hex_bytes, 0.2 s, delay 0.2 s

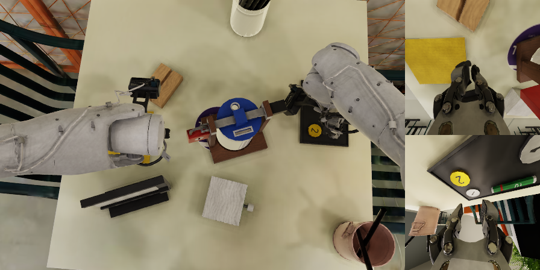R 340 867 222, 35 91 -22, 52 0 85, 41. L -120 870 214, 1 97 26, 100 0 -6, 0. Camera 915, 0 97 23, 100 0 0

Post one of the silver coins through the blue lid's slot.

7FD8067FA7FF7FF800A7B8068017FB7FE8027FCFFF
